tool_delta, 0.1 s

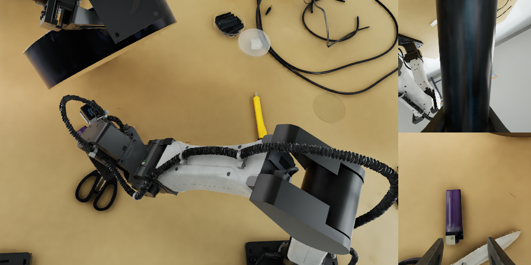R -110 670 251, -43 75 50, 75 0 66, 51. L -54 329 312, 90 44 5, 18 -46 87, 40. Camera 712, 13 91 40, 99 -14 0

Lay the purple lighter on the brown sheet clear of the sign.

R520490502500508500501 L502500503501500499460
